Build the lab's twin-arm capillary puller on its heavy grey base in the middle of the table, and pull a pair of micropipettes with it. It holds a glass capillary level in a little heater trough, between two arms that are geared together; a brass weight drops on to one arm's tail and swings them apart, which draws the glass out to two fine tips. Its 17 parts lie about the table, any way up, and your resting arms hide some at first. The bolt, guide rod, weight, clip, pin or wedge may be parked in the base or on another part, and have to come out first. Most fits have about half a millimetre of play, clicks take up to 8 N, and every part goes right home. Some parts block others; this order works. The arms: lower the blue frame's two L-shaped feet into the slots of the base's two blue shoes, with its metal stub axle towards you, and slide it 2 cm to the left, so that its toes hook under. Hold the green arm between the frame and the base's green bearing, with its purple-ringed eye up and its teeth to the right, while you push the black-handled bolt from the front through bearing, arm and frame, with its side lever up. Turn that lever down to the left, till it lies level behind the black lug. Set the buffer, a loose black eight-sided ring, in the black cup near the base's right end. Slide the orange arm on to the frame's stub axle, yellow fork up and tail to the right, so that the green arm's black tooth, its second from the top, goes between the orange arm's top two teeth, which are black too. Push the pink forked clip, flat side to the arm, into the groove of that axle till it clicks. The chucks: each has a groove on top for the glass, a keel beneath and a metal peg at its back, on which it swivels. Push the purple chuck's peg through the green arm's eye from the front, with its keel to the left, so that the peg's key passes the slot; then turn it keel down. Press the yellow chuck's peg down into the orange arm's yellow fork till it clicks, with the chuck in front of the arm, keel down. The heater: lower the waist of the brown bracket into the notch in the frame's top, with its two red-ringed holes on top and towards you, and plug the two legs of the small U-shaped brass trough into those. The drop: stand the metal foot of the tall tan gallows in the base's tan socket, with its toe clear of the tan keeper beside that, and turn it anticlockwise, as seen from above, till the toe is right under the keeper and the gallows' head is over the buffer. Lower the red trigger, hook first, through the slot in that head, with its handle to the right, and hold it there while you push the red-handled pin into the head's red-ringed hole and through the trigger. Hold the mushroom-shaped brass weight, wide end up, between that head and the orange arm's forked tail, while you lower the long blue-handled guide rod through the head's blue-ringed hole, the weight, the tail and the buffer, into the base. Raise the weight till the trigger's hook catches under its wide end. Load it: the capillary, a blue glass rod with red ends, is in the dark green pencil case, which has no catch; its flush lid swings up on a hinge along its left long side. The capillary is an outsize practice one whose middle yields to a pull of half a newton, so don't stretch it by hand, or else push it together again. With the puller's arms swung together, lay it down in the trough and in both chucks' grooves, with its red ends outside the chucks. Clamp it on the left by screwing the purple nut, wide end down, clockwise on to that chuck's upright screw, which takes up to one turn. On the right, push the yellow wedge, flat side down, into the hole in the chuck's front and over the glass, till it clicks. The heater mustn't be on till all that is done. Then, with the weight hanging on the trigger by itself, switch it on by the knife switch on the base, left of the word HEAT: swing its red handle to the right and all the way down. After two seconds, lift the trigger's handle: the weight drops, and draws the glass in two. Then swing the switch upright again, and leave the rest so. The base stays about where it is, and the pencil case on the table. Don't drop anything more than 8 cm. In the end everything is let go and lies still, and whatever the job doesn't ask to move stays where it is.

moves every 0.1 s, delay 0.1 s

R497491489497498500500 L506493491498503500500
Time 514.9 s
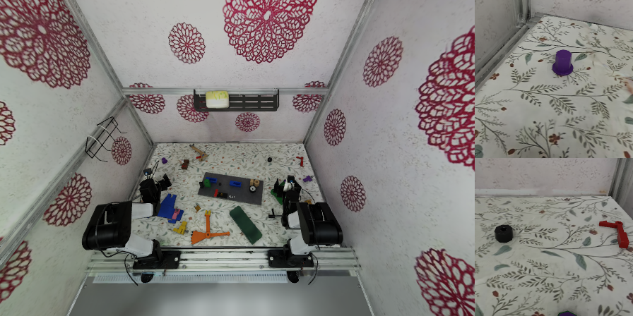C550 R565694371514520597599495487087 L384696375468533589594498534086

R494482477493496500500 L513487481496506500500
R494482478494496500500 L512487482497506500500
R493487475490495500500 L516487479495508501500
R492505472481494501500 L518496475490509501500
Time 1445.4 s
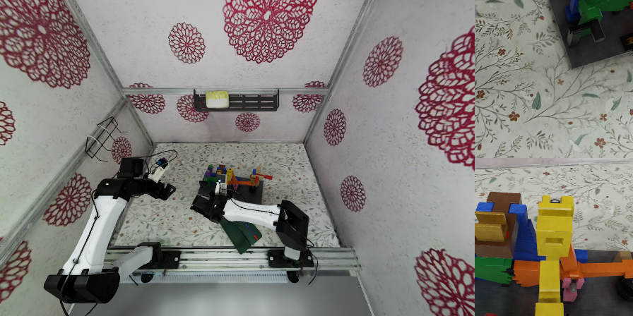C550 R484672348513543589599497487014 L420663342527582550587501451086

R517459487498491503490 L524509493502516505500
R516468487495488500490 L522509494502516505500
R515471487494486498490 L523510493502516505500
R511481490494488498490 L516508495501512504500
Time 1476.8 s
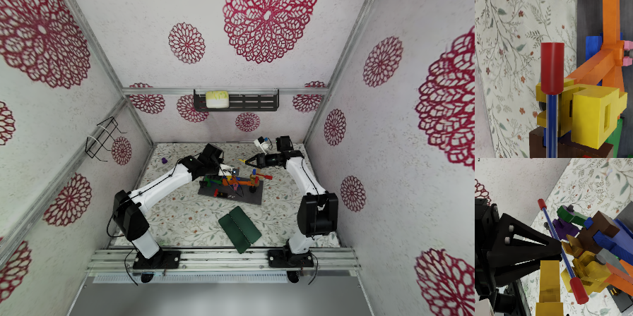C550 R508653369406532512534578553014 L482669371537577552484560421005

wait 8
L500502500
L500503500
L500503500
L500501500
L501500500
L501501500
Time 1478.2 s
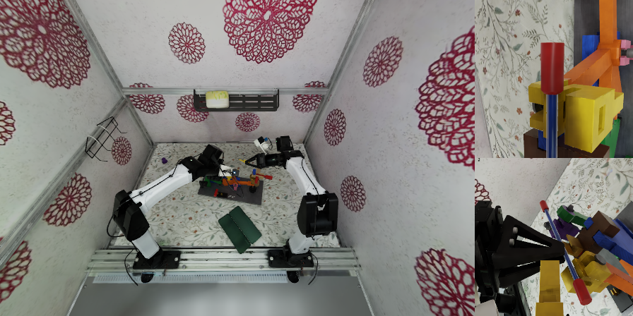C550 R508653369406532512534578553014 L482671370536578551484559421005

L501501500
L500501500
L500502501
hold
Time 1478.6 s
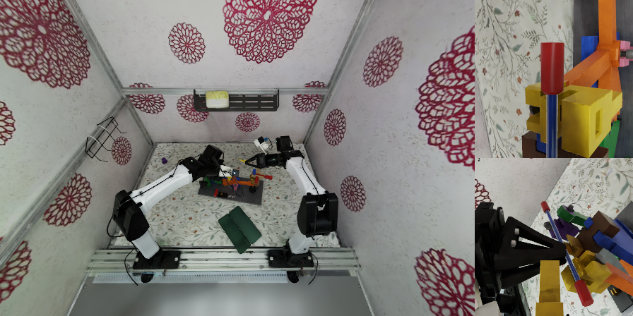C550 R508653369406532512534578553014 L482671370537578551484560421005

L500502501
L500503500
L500503500
L500503501
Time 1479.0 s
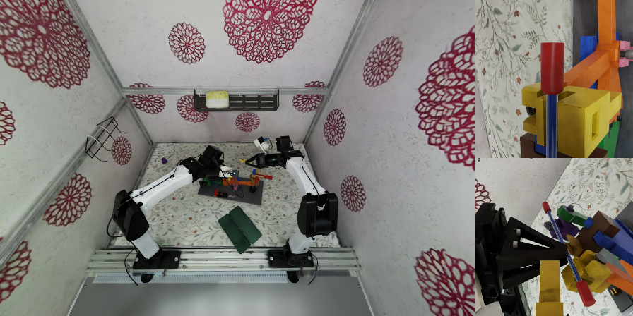C550 R508653369406532512534578553014 L482672370537578551484560421005

hold
L500501501
L500502501
L500502501
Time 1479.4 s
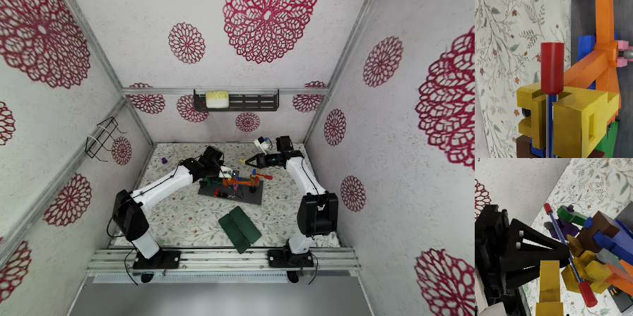C550 R508653369406532512534578553014 L482673370537578551484559421005

L500501502
L500500502
L500501501
L500502501
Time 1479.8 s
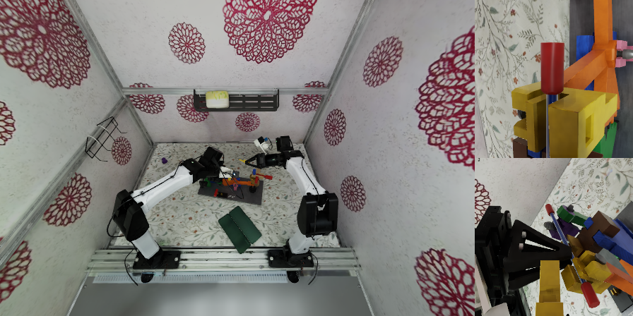C550 R508653369406532512534578553014 L482673370537578551484559421005

L500502501
L500501501
L500500501
L500501501
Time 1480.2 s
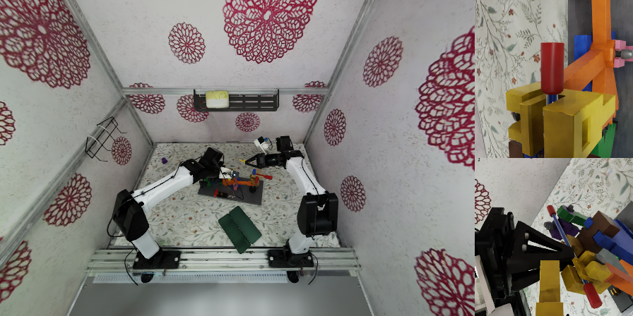C550 R508653369406532512534578553014 L482675370536578551484559421005

hold
L500501501
hold
L500501501
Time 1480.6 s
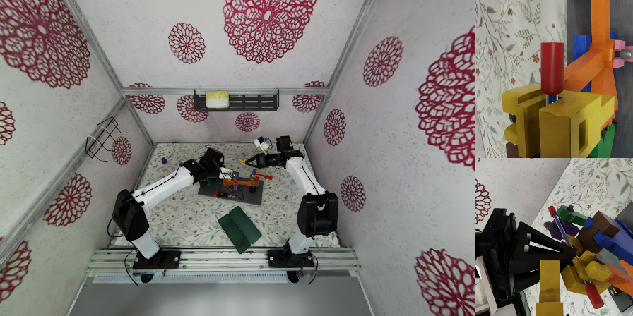C550 R508653369406532512534578553014 L482675370537578551484559421005

L500501501
hold
L500501501
hold
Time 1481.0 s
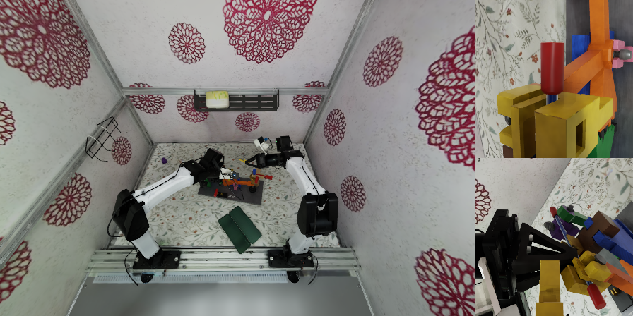C550 R508653369406532512534578553014 L482676370537578551484559421005

hold
hold
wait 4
L500501500500500500514
L500501500500500500507
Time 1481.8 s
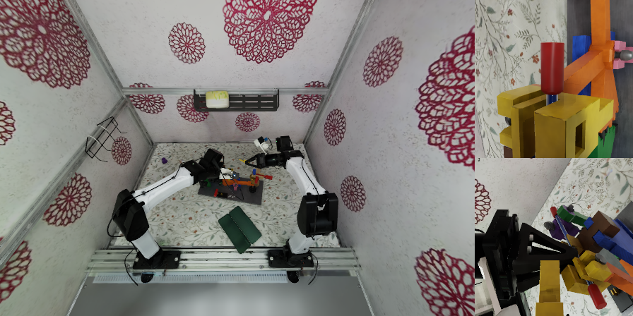C550 R508653369406532512534578553014 L482676370537577551484560421006

hold
hold
hold
hold
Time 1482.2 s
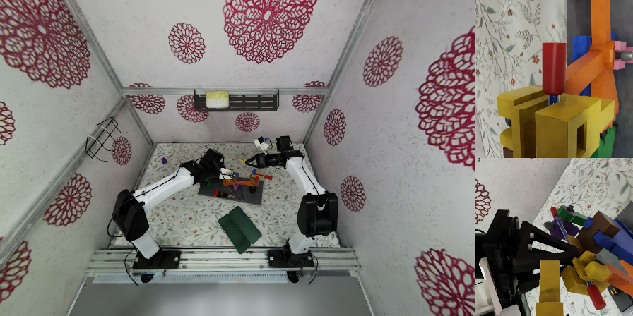C550 R508653369406532512534578553014 L482676370537577552484560422012

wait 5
L496491494
L492482488
L486474483
L483471481
L480476485499495499500
L478482489498491498500
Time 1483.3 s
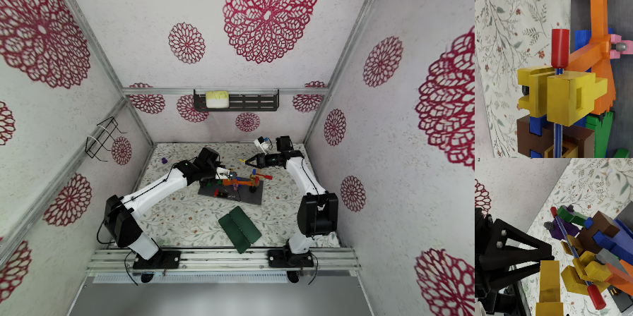C550 R508653369406532512534578553014 L479668366538576553485562423012

L472485494499485495500
L466488498499480493500
L460491501499476491500
L459491504500473490500
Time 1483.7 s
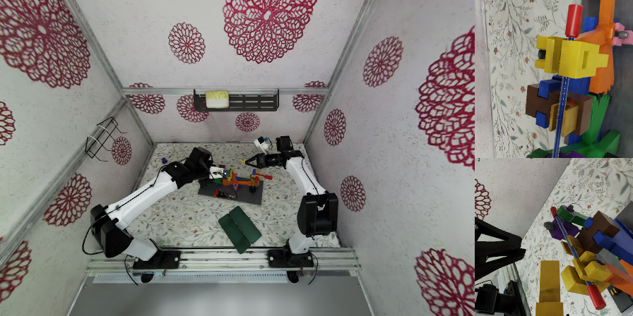C550 R508653369406532512534578553014 L472662363536573558499563422012

L460493506500473489500
L462493509501473489500
L463493512502473488508
L463494513503473488508
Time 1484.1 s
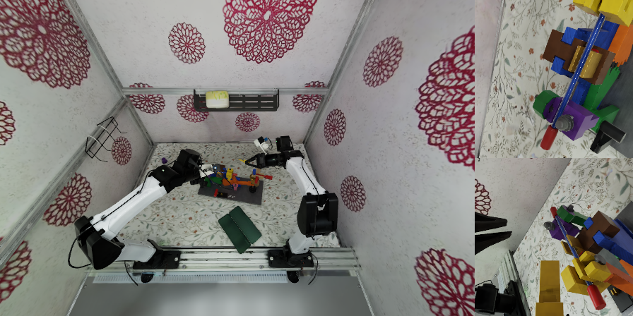C550 R508653369406532512534578553014 L459659363527570566524562425013

L464495513503473488511
L464495514503472488507
L464497515503472488515
L463499516504472488512
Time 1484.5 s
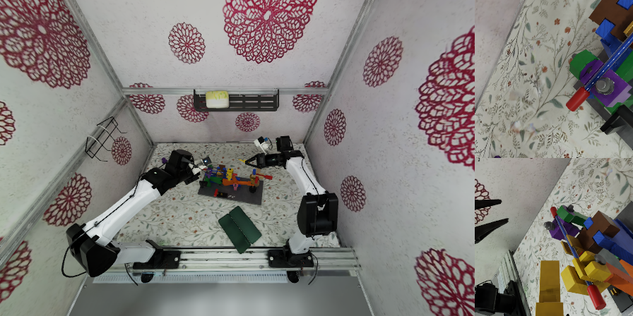C550 R508653369406532512534578553014 L448658366517566573549559436028

L462501517504473488514
L463502518504473488508
L464503520505473488510
L464504520505473488506
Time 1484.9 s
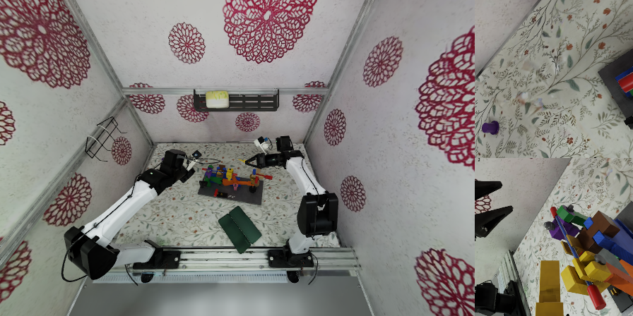C550 R508653369406532512534578553014 L436659370502563578572553455047

L464508522504473488507
L464510523504472488500
L465515525504473488500
L466520525503473489500
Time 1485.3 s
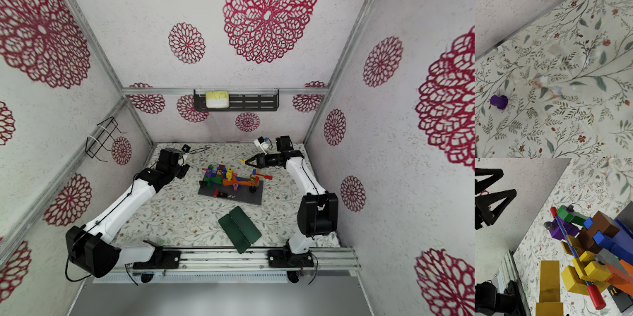C550 R508653369406532512534578553014 L425661375489560579586545477053

L465522526503473489500
L465522528503473489500
L465523529504473489500
L465523530504472489500
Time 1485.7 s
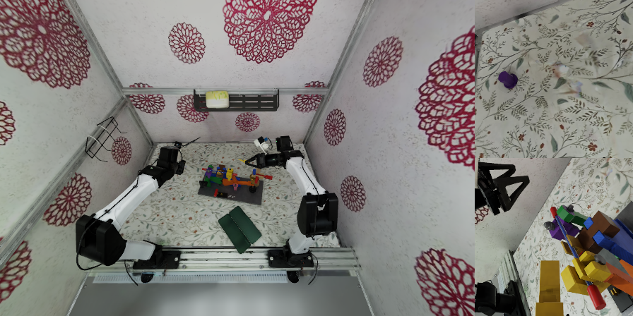C550 R508653369406532512534578553014 L416667381478562576593537498053

L466522531505473489500
L466519533506473489500
L475510526506479492500
L476511526506480493500
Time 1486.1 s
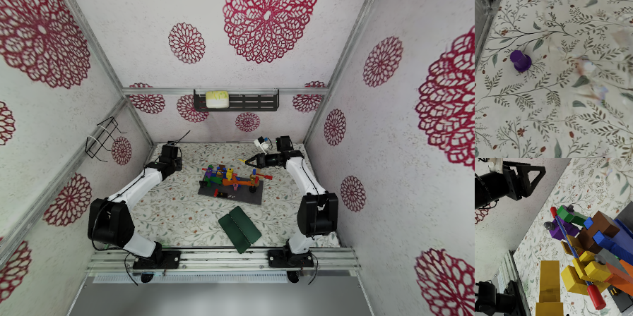C550 R508653369406532512534578553014 L406677389465564568594526524053

L475514527506479492500
L476514525505482494500
L473520525504480494500
L473522526503480494500
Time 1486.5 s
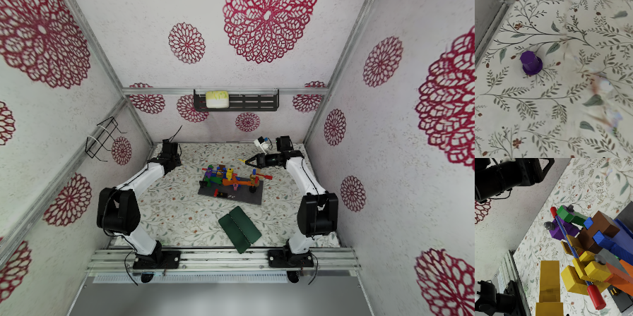C550 R508653369406532512534578553014 L401681394460565565591518538053

L476518525504482494500
L474523525503481494500
L474526524502480494500
L475525524502481495500
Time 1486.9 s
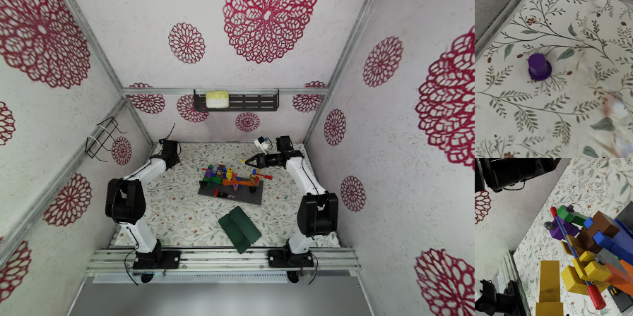C550 R508653369406532512534578553014 L395687401454566560584510553053

L476527520500482495500
L478526513499484496500
L480523512499486497500
L482522509498488498500
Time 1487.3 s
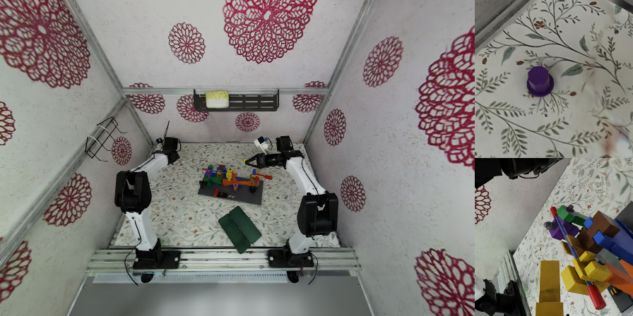C550 R508653369406532512534578553014 L390693409450568554575502566053

L484521507497490499500
L486519505497491500500
L487518504497492500500
L487518503497493500500
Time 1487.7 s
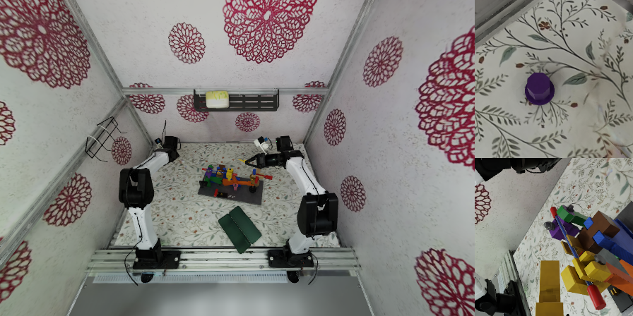C550 R508653369406532512534578553014 L388695412449569552571499571053

L486518503496493501500
L486518503496493501500
L487518502496494501500
L489516500496495501500
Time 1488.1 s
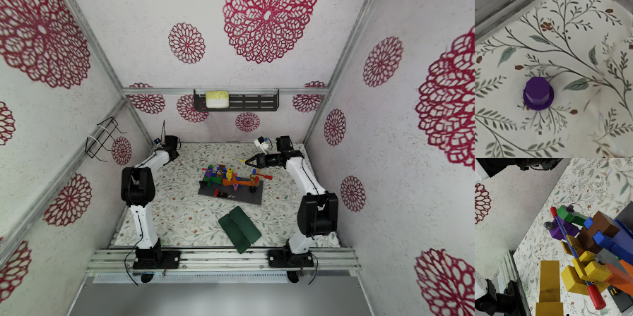C550 R508653369406532512534578553014 L387697414449569551568497573054

L490514498496496502500
L490513498496496502500
L491513498496497503500
L491513498496497503500
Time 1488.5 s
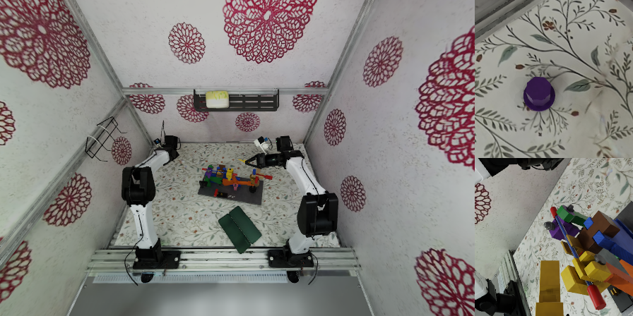C550 R508653369406532512534578553014 L386698414448570550567496574054

L491513498495497503500
L491513498495497503500
L491513498496497503500
L491513498496497503500
L491513498496497503500
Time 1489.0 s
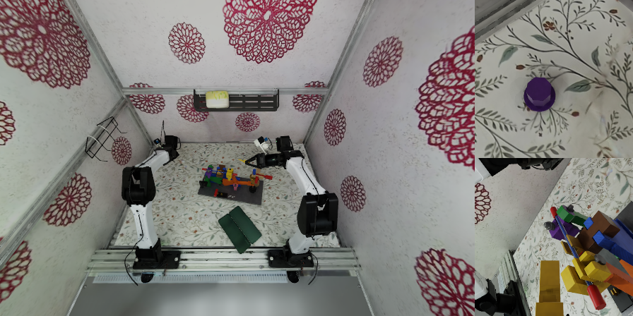C550 R508653369406532512534578553014 L386698414448570550566496575054

L491513498496497502500
L491513498496497502500
L491513498496497502500
L491513498495497503500
L491513498495498503500
L492512498496498502500
L494509497497498502500
L494508498497498502500
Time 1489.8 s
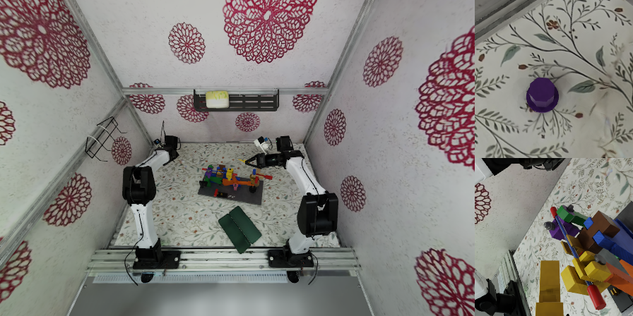C550 R508653369406532512534578553014 L386699414447570548566497575054

L495508498497498502500
L495508498497499502500
L495508498497499502500
L495508498497499502500
L495508498497499502500
L495508498497499502500
L495508498497499502500
L496506498497499502500
L497503499
hold
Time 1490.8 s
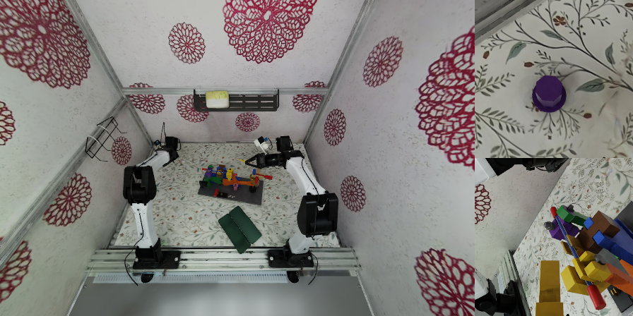C550 R508653369406532512534578553014 L384701413446571546565500576054

L499498501
hold
hold
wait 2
L492509506500503500500
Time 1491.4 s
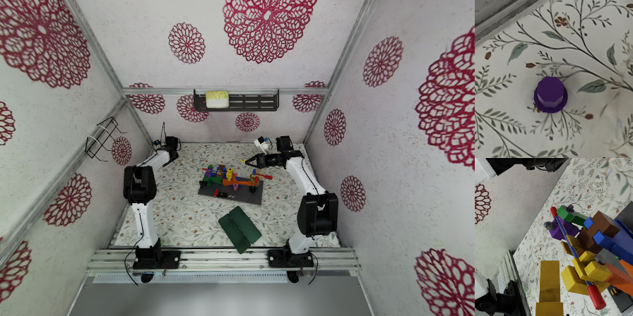C550 R508653369406532512534578553014 L384701413446570546565500576054

L485519512500505501500
L479526517501507500500
L481528518501508500500
L490521515501507499500
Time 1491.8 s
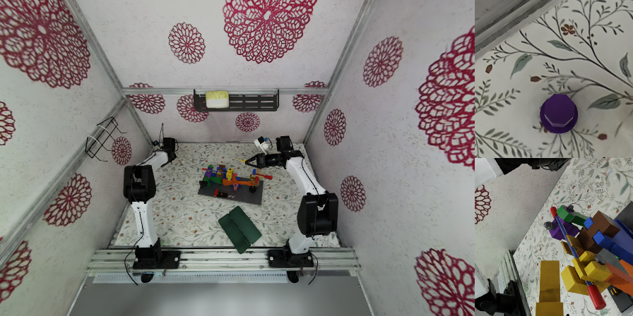C550 R508653369406532512534578553014 L378706415445570546566503575054

L497516515502507499500
L500513515502506498500
L500510515503505498500
L498508514503503498500
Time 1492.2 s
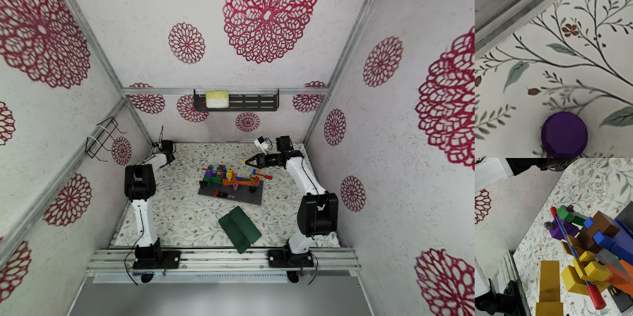C550 R508653369406532512534578553014 L374713418446570547568504573054

L498505513503503498500
L499503513503503498500
L501503512503503498500
L501504511503503498500
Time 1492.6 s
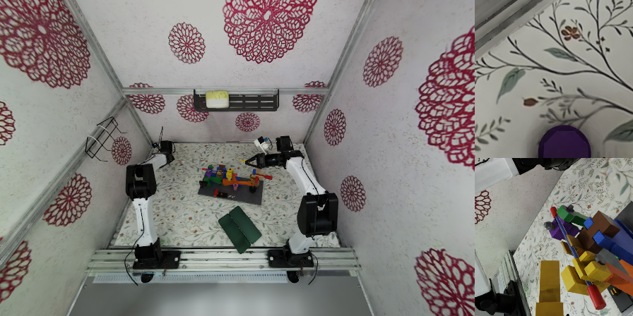C550 R508653369406532512534578553014 L372714420446570547568504573054

L500505511503503498500
L500505511503503497500
L501502510503502497500
L503500508503502498500
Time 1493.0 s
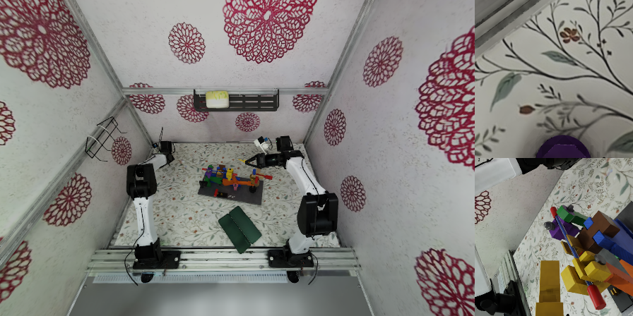C550 R508653369406532512534578553014 L371716421446570547569504573054

L504499507503503498500
L505499506502503498500
L505499506502503498500
L505500506502502498500
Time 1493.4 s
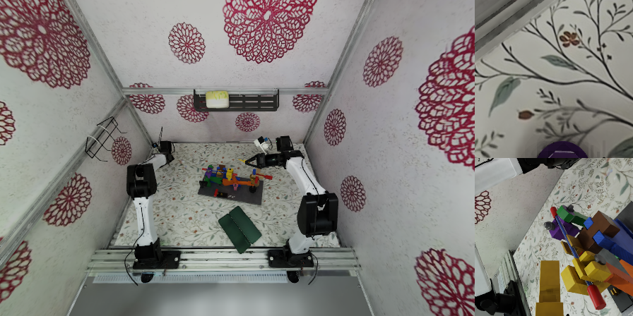C550 R508653369406532512534578553014 L371716422446569548569503573054

L505500506502502498500
L505500505502502498500
L505500504502502498500
L505501504502502498500
L505501504502502498500
L505501504502502498500
L505501504502502498500
L505501504502502498500
L505501504501502498500
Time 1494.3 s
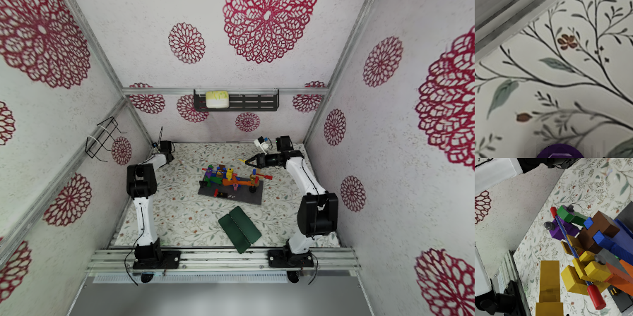C550 R508653369406532512534578553014 L371716423447569549569502572054

L504501502
L503502501
L503501501
L502501501
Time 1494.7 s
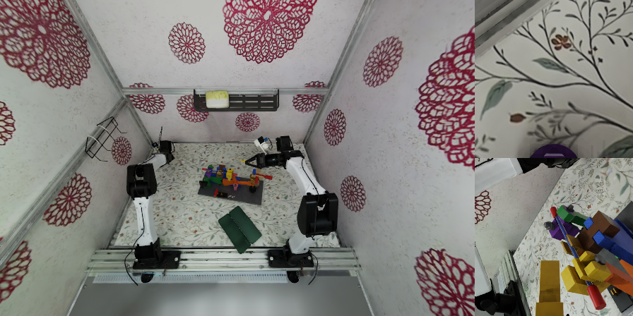C550 R508653369406532512534578553014 L371716423448569549569501572054

L502501500
L502501500
L502501501
L502501500
L502501500
L502501500
L502501500500501499460
L502501500500501499460
L502501500500501500465
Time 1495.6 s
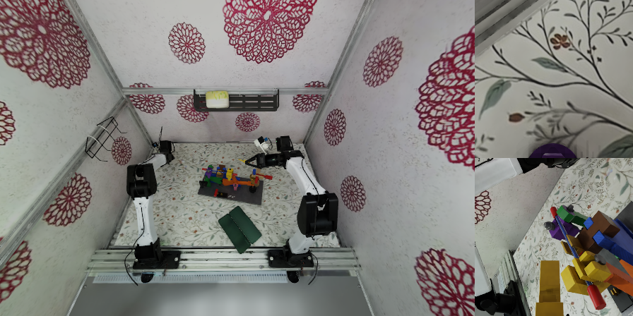C550 R508653369406532512534578553014 L372716423448570550570501572024

L501501500500500500478
L501501500500500500478
L501501500500500500478
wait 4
R493491503500497500490 L501491493
R487482505500494500490 L501482487
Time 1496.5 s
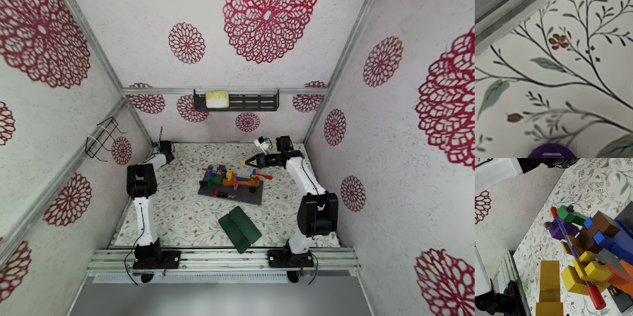C550 R508653369406532512534578553014 L372716423448569550570500572024

R477478511501488499490 L507473481
R470482512500483499490 L513463476499501499490
R469500508497483500490 L521455477
R475516502494485500490 L528448480502501499490
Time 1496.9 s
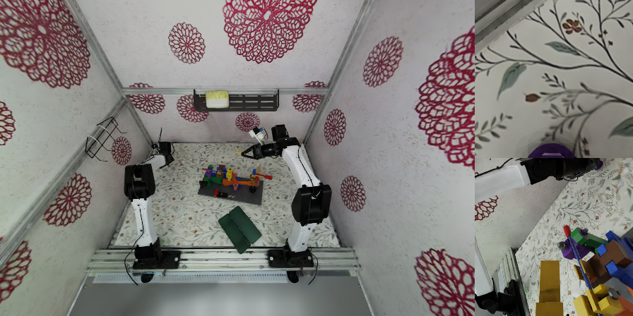C550 R502644375406533505529574561014 L373714418449571548570502571024

R481523497492488500490 L531449482502501499490
R485519498495490501490 L532454479
R487515497497492501490 L528458475499499500490
R488513497497493502490 L527460472498499500490
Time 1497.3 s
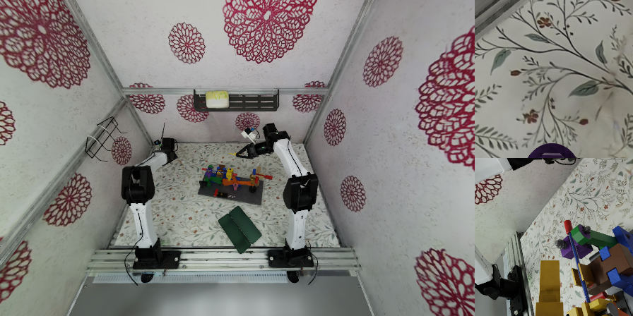C550 R496651377406534493523576561014 L385702414452571551573500568024

R490508497498495502490 L517467477
R492505498498496502490 L517466476
R494503497498497502490 L519466474
R495502497497497502490 L524463471500498501490
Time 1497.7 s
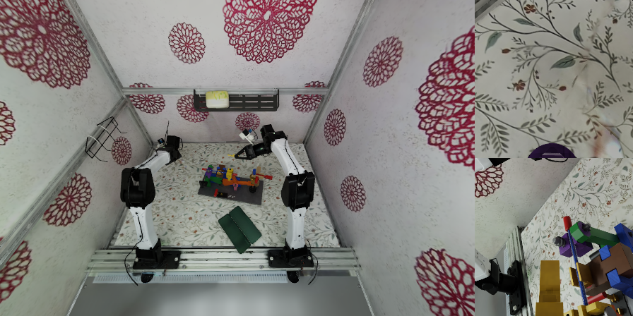C550 R495652377406534491521576562014 L393696411454573551574500567024

R495502498497498502490 L517466476
R495502498497498502490 L519464476
R495503498497498501490 L520465475500498502490
R495503498497498501490 L523463471500498502490
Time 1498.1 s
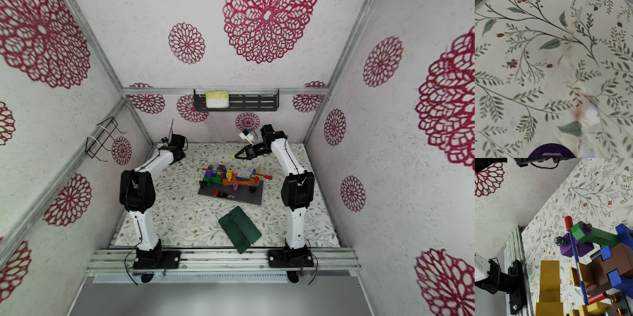C550 R495652377406533490521576562014 L402690406455573551575500566024

R495503498497498501490 L516465477501498502490
R495503498497498501490 L518460478503498502490
R495503498497498501490 L519457478504497502490
R496503498497498501490 L523455475503497502490
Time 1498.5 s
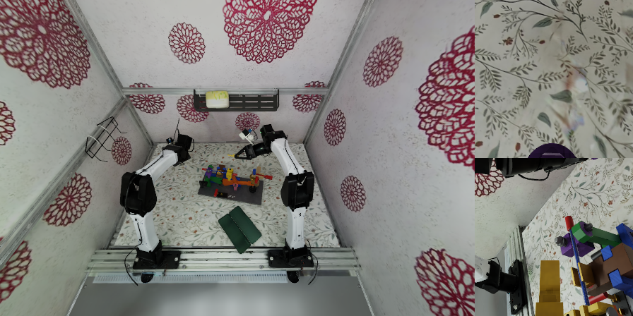C550 R495652377406534490521576562014 L411686401456574550577503564024

R496501498498498502490 L515460479503497502490
R497501498 L517460477504498502490
R497501498 L517462474503498503490
R497502498 L521459472503498503490
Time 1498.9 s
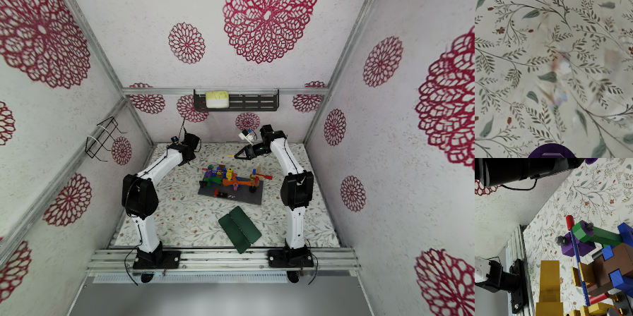C550 R495652377406533489520576562014 L420680396456574551578503563024

R497502498 L515462477504498503490
R497502498 L516462476504498503490
R497502499 L516464473504498503490
R497502499 L520461472504498503490
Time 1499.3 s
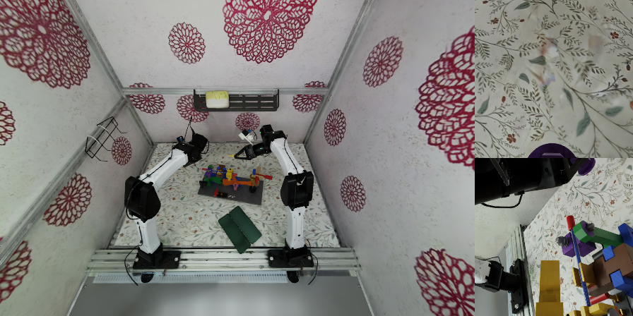C550 R495652377406533489520576562014 L430674391456573553579503561024

R497502499 L513466476504498503490
R497502498 L514467475504498503490
R497502498 L515470474503498504490
R497502499 L519467472504498504490
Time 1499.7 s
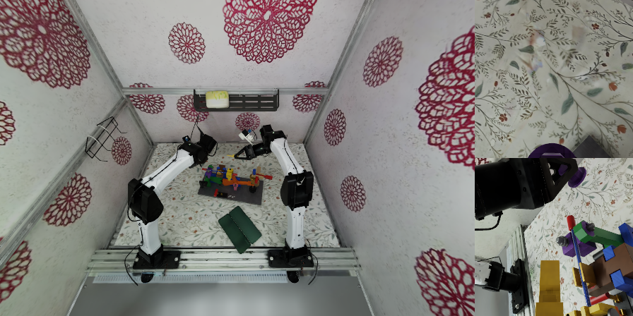C550 R495652377406533489519576562014 L439669386458572555580502559024

R497502499 L513473478503499504490
R497502499 L514480477502499506490
R498501499 L514485476500499507490
R498501498 L518482475501499507490
